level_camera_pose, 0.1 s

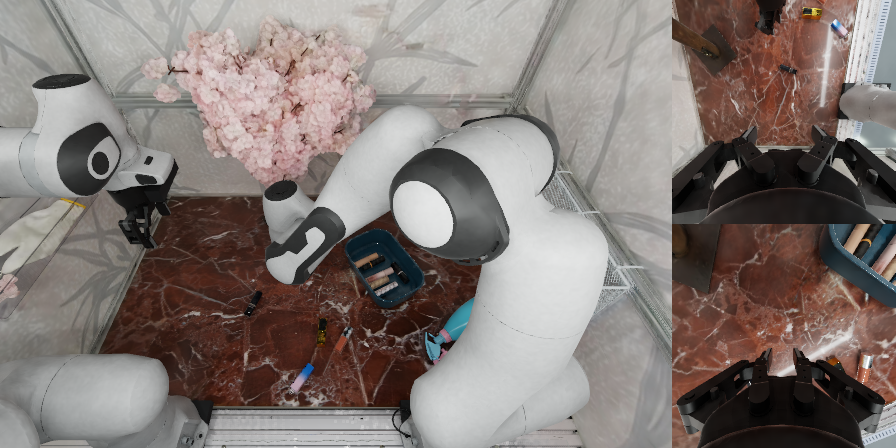R -116 789 482, 0 100 0, 84 0 -54, 34. L -389 544 449, -2 100 1, 2 1 -100, 85. Camera 872, -1 76 65, 100 1 0
R471697371500600500584500446034 L403636362498600501502501400085

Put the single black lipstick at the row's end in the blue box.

R464699368500600500587500450034
